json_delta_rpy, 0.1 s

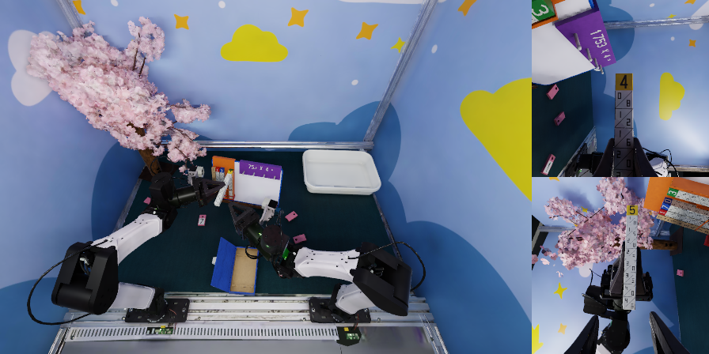R 245 47 264, 73 68 8, 6 5 -100, 45. L 337 97 261, 36 -93 -6, -2 -7 100, 16. Camera -135 -51 894, 63 -1 -78, 0 -100 1

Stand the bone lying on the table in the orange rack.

{"right": {"position": {"x": -0.3, "y": 0.2, "z": -0.2}, "grip": 0.48}, "left": {"grip": 0.00}}
